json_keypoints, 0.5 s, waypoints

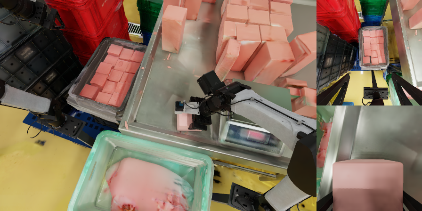R 208 -97 39, -15 39 -91, 94 34 -1, 85. L 270 490 278, 48 2 -88, 2 -100 -1, 94. Camera -81 -73 705, 40 16 -90, 37 -93 0
{"right": {"points": [226.3, -143.6, 147.8, 158.5, -115.2, 39.3, 257.5, -79.0, 38.1]}, "left": {"points": [212.5, 487.1, 382.9, 271.6, 432.7, 276.9, 268.8, 547.2, 278.5]}}

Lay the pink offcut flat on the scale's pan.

{"right": {"points": [226.1, -141.2, 182.5, 162.5, -105.3, 75.1, 256.1, -71.2, 77.3]}, "left": {"points": [212.4, 487.1, 382.9, 271.5, 432.7, 277.0, 268.7, 547.2, 278.5]}}
